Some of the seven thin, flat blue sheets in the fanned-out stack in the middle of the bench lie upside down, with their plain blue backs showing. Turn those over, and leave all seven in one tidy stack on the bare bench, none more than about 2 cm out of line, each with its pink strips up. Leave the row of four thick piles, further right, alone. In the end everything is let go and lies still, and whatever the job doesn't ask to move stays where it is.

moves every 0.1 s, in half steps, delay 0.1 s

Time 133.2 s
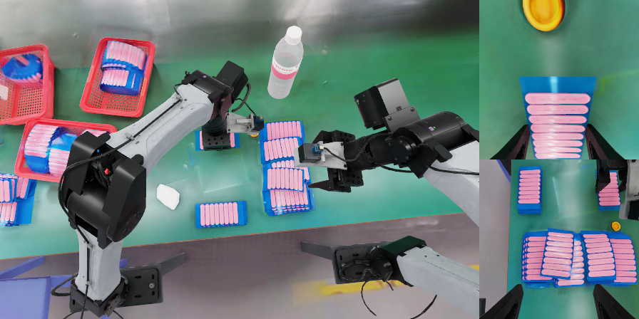C576 R536642285443582496495501600072 L485675314500600500507500400057

L495502487496500502491
L495466487496500502495
L495432487496500500495
L499418476496500500495
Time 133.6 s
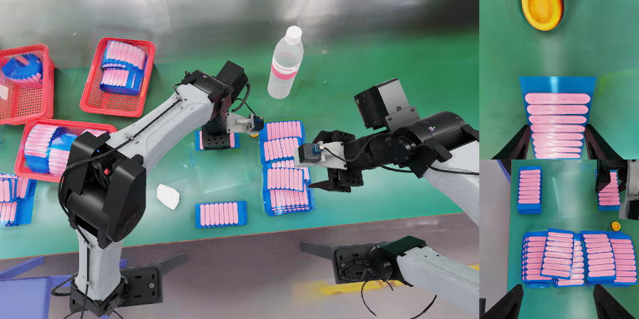C576 R536642285443582496495501600072 L485674314499600500507500400057

L500416462498500500506
L499428430
L504436408
L508450406
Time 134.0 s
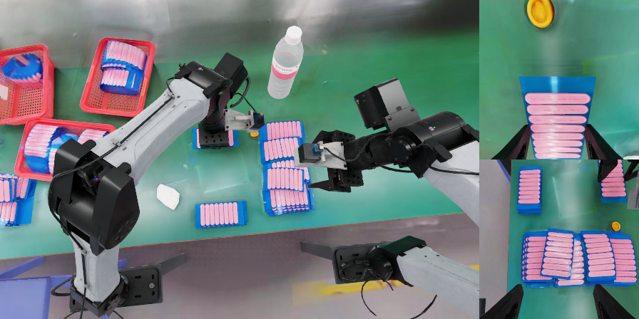C576 R536642285443582496495501600072 L484664309499600499507499400057

L512462405
L512474409
L509480400
L512478429502496496500
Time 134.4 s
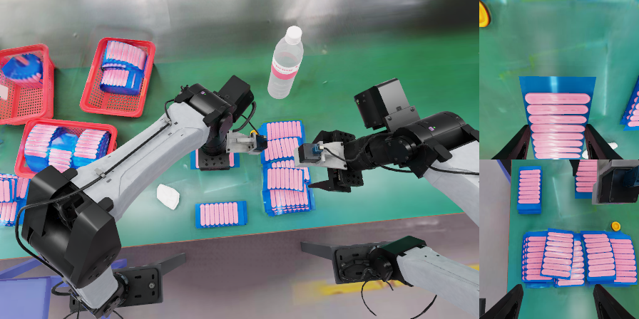C576 R536642285443582496495501600072 L485662294497600497505497400057

L513480431505496494500
L514486427505494494500
L510490409504494496500
L514486427504496496500
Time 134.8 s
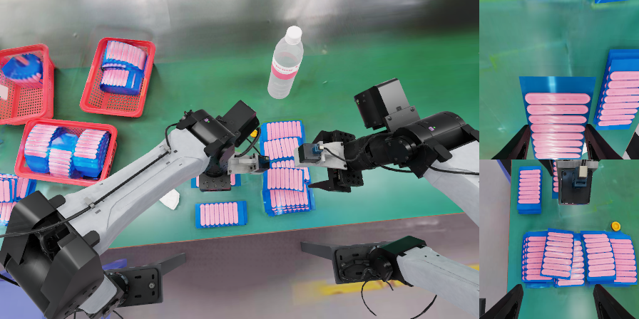C576 R536642285443582496495501600072 L486662282496600497504497400057

L512488439505494494500
L509494449505492494500
L504500444502492496500
L507496448504494496500
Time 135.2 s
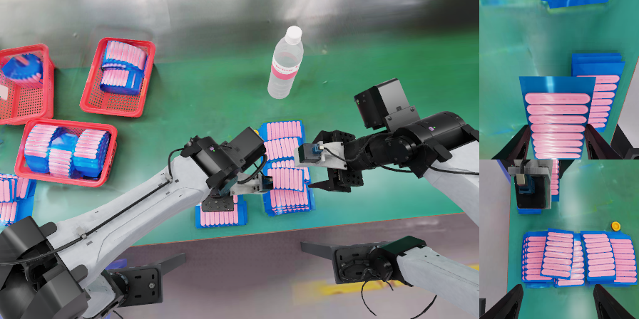C576 R536642285443582496495501600072 L488662273496600497505498400057

L509494457505496494500
L505492472505494494500
L500494478502494496500
L502496480502496496500
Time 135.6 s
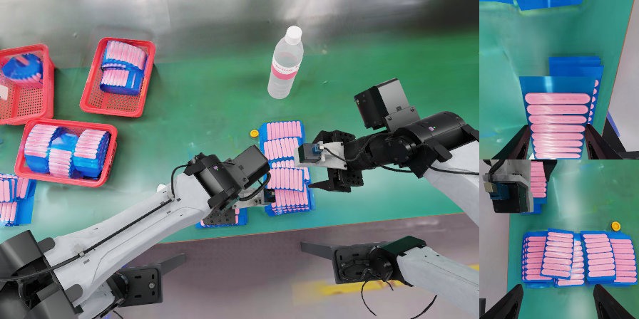C576 R536642285443582496495501600072 L489663269497600498505498400057

L501498476
L501500474
L501500474
L503498476504496496500
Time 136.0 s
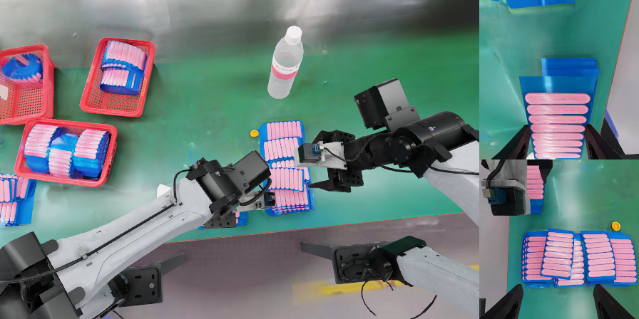C576 R536642285443582496495501600072 L489665267497600498505498400057

L502494480502496496500
L501490486503496494500
L499488490503496494500
L499488490
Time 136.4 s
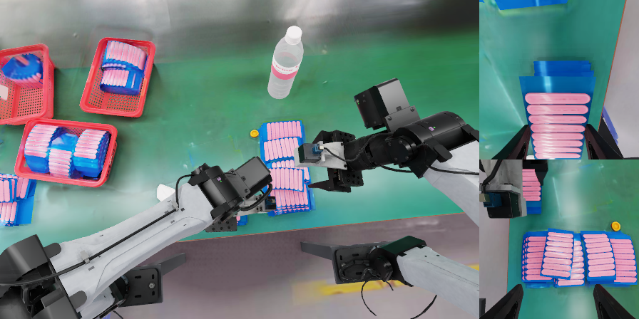C576 R536642285443582496495501600072 L489666266497600498505498400057

L499488490
L497490490
L497490490
L497490490
L497490490
L497490490
L499490492
